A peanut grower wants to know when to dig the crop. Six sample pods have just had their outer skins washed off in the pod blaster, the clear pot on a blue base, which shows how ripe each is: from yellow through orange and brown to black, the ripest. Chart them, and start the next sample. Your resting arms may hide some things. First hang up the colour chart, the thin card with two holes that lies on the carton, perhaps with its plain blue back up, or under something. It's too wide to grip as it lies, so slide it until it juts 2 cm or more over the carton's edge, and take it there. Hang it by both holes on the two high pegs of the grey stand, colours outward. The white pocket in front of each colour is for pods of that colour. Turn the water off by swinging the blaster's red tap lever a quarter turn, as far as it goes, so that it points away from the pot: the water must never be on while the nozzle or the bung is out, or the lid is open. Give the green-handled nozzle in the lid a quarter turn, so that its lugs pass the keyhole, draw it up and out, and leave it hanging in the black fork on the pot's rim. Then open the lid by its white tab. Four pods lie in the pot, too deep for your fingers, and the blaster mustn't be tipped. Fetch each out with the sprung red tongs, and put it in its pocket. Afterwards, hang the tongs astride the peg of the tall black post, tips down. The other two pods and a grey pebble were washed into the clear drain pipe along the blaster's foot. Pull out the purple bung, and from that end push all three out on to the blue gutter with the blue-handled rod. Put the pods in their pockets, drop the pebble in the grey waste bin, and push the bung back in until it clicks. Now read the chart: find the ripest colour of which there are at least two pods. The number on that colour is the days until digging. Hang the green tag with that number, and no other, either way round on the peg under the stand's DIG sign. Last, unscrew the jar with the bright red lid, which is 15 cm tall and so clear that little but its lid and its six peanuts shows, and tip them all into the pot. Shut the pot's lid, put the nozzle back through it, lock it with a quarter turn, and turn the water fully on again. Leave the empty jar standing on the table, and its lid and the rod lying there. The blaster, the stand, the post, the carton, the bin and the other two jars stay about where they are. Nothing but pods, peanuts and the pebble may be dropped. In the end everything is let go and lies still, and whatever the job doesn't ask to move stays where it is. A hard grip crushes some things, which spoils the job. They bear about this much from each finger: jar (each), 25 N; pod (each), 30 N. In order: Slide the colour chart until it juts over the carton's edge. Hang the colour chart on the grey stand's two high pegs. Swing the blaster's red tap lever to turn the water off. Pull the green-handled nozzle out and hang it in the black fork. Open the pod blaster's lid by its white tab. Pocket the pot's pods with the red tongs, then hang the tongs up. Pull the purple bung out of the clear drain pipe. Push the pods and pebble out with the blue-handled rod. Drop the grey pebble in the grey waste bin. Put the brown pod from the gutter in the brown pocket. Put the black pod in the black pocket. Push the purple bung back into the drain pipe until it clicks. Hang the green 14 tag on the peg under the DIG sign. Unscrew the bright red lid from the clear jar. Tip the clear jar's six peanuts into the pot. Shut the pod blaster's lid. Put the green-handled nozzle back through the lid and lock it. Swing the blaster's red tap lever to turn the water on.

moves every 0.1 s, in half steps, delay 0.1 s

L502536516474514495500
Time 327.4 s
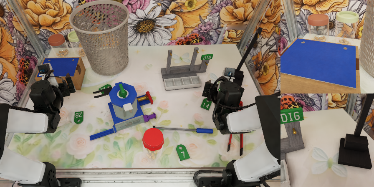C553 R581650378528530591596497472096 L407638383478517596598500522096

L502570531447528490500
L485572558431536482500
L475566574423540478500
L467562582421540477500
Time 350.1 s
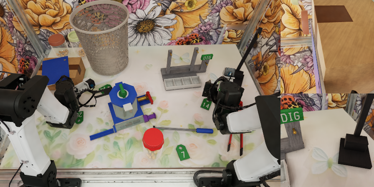C553 R581650378528530591596497472096 L409655392461519590508598483050

L493500496
L495500497
L498500499
L498498499
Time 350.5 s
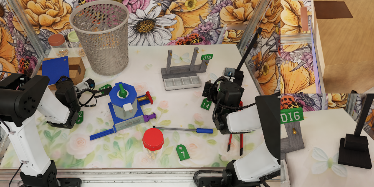C553 R581650378528530591596497472096 L408655391458519589508598483050

hold
L496500501500494500492
L492502502498488501492
L495496505500490500484
L500494506500494500484
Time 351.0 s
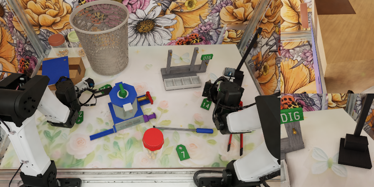C553 R581650378528530591596497472096 L407655392455519587509598484040

L505494503500498500484
L505492503502500499484
L505478503507500502485
L505466503512502505489
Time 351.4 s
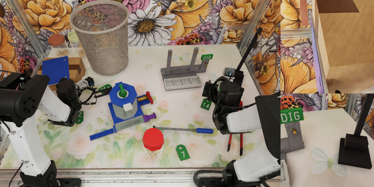C553 R581650378528530591596497472096 L407655392453519586509598483019

L505460503514502506491
L505458503517502508493
L504472501512502505495
L504490499
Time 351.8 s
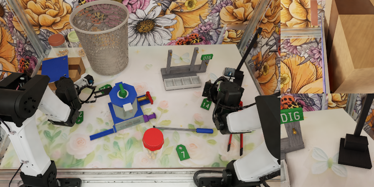C553 R581650378528530591596497472096 L407650392452512587507599490004

L505502496
L505502496
L505500496
L505502496
L505502496
L503500497
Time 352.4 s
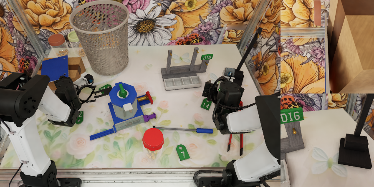C553 R581650378528530591596497472096 L407649392453511587507599491004

hold
hold
hold
hold
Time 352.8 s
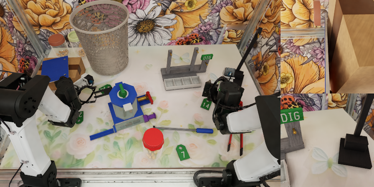C553 R581650378528530591596497472096 L407650392453511587506599490004

hold
R473506478484470502492 L503492497487502499498
R444514458471440506492 L507486494475506499498
R433474432472418510483 L524458468470516490498
R426446415477406515487 L541436445471526479498
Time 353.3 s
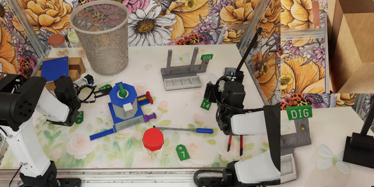C553 R579647376516533593599498484085 L408647391454515587505599485004

R431426411485408513481 L554422420477534469498
R435414418491412513488 L558428405476538465498
R444418433493424510486 L560438398473538464498
R452424441494434508492 L562444395471540464498
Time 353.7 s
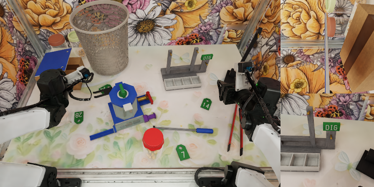C553 R576629366483531593598500518062 L415626380471520594515597484004

R469434457497452505490 L565432400473542462498
R487438470502468501494 L569410406478542460498
R488460480502480501500 L584396416481546454498
R485480485501484502500 L599398424481550447498
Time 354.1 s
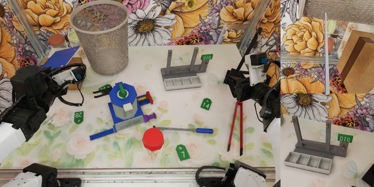C553 R576617361467530589594500535051 L424609366495526596528593476004

R483494490499488502500 L611418446477554446498
R487496491499490502500 L616434461474556445498
R490492494500494500500 L619448479472556446498
R493492496 L623456492470556446498
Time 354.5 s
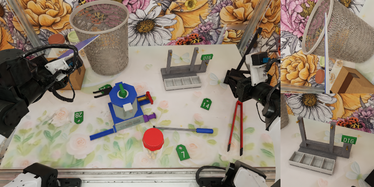C553 R575617360463530588592501538051 L440593360527528592542583463004

R493490498 L625464500469556449498
R496492499 L625460502471556448498
R498496499 L626460506473556449498
L627454510477556448498
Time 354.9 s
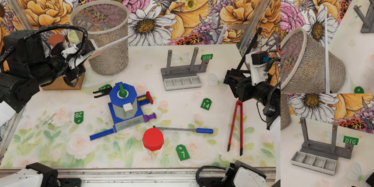C553 R574616360462530587592501540051 L459594364556535575545563437004

L629468522478554450498
L629482530474552453498
L623506540473548458498
L616522544473544464498
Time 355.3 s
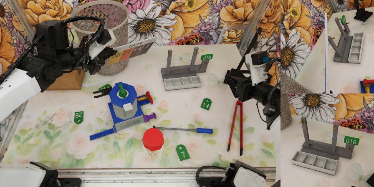C553 R574616360461530587592501540051 L478598371578533553538542418004

L611534546474542468498
L607538547473540470498
L605538547473540470498
L603540548471540471498
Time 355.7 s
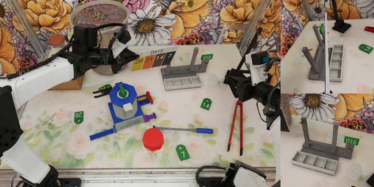C553 R574616360461530587592500540051 L495613381590531531526520406004

L600542551472536475498
L598546551473534477498
L587540550481524483498
L576534549485516485498
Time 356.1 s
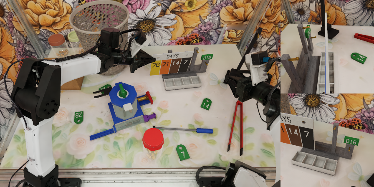C553 R574616360461530587592500540051 L511628392596526513513503401004

L562520543493508490498
L556510542498502492498
L547504534
L544504531
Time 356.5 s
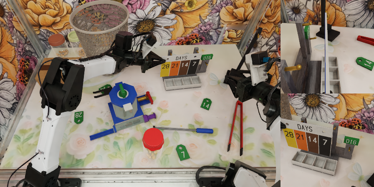C553 R574616360461530587592500540051 L521637400597523509509498400004

L529500521
L514494513
L502488508
L500482508
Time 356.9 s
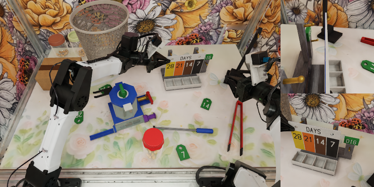C553 R574616360461530587592500540051 L526639402597522509509498400004

L500482508
L500482508
L500486506
L499496502
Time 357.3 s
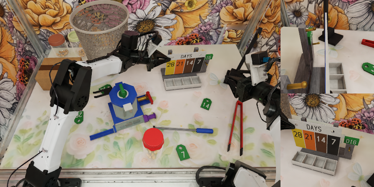C553 R574616360461530587592500540051 L526637403597521509509500400004

L496504501
L498506499
L499504498
hold
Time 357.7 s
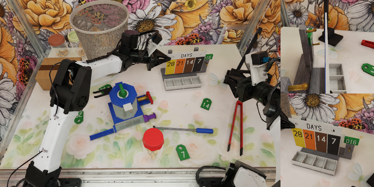C553 R574616360461530587592500540051 L526637403597522509510498400004

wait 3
L496506509502500499498
L494514516504500501498
L494514523
L493512525
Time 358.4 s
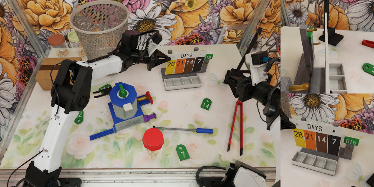C553 R574616360461530587592500540051 L527638404597522509510498400004

L491506519
L491500511
L492500502
L494498500
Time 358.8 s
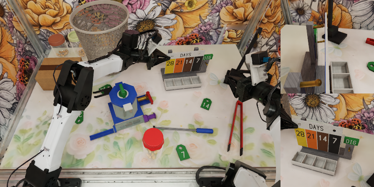C553 R574616360461530587592500540051 L526639406597522510510498401004

L496498501
L496498501
L496498501
hold
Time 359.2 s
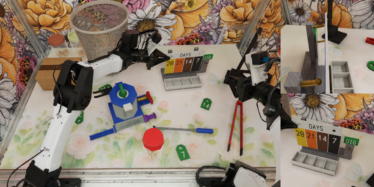C553 R574616360461530587592500540051 L526639406597522509510499400004

hold
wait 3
L501504504
L502506508
L501508512
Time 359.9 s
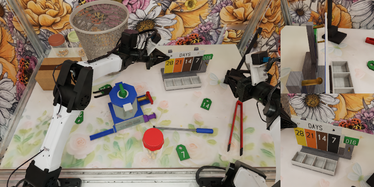C553 R574616360462530587592500540051 L526639407597522509509500400004

L498510515
L497506518
L495504520
L497502513
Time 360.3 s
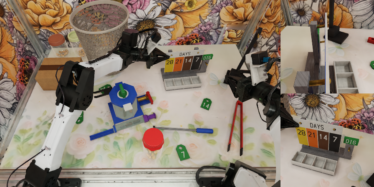C553 R574616360462530587592500540051 L526639409597521509509500400004

L497504505
L498504501
hold
hold
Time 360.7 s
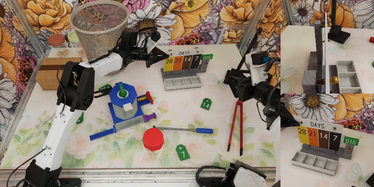C553 R574616360462530587592500540051 L525639410597522509509500400004

hold
hold
L500502500499500498514
L500502500499500498512
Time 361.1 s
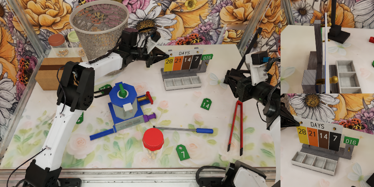C553 R574616360462530587592500540051 L525640410597522509509500400005

L500502500499500498509
L500504500
L500502506500496500500
L499498513504494499500
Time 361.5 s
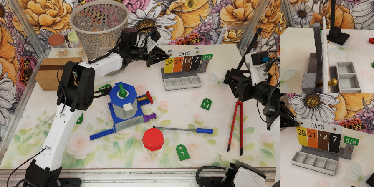C553 R574616360462530587592500540051 L526639410598520509508501400015

R504502501498504501500 L477492515503480497500
R511506503496508501500 L453486517501466498500
R492524508489512497500 L435476489493456504500
R468538513479514493500 L431428470495452505500
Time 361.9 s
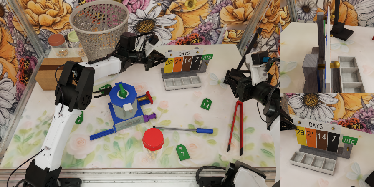C553 R575616360464531588592500538051 L522645410596523515516497401015

R428556518472512489500 L434368442502452508500
R406568520468512488500 L437340424505452509500
R391582518463510488500 L437344410501452510500
R388588521459510489500 L440370398494454514500
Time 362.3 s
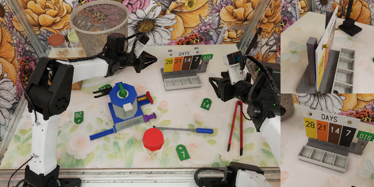C553 R559622363463542583591498541051 L510632400589529534537495407015

R385590520456508485505 L434404392490458515500
R382586523458508485505 L426428392488458516500
R378570524462506484500 L421456398489464513500
R374558523467504485500 L423472405491470511500
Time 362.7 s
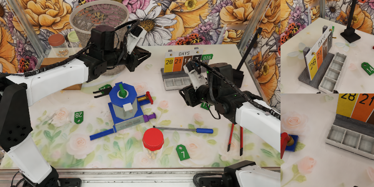C553 R536640364463564567588501547055 L502612383581532548552497415015

R374552525471500485500 L430496420494478508495
R378552524471498487500 L437510432493482506495
R399552526481498491500 L443522445493484506500
R416552528488498495500 L448522455495486505500
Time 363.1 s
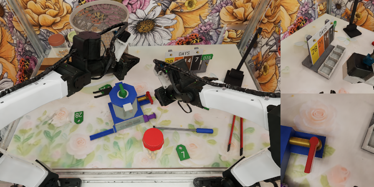C553 R514649367465577554585503552055 L492608371576535555560497420010

R449560525 L443526454497486505500
R466562526501502502500 L436530451497484505500
R480558518502502501500 L421546435495478505500
R488556510502502499500 L406558425496472507500
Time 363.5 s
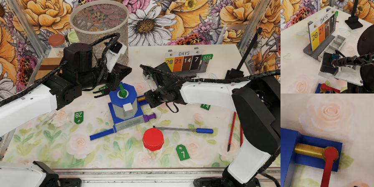C553 R506660370466580549585503553055 L485613363573538557563497422010

R493544496499496498500 L396580413494468510495
R489532491497490497500 L397592408493464510495
R493518490499468496485 L407602412491466511500
R498514492499446496485 L415604418491466511500
